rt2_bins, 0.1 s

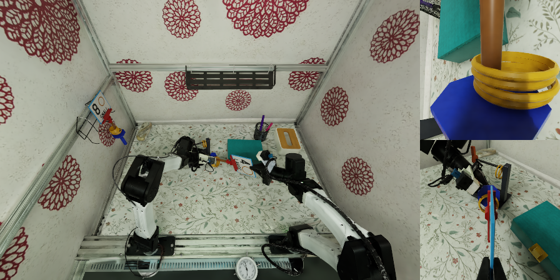R 279 -148 197, 52 75 -40, 82 -58 -2, 2. L 416 67 77, 42 -65 -63, -76 13 -64, 19. Camera -127 54 885, 64 -1 -77, -1 -100 0

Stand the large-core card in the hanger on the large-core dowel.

0 127 129 128 128 128 130 151 129 129 128 128 128 129 255
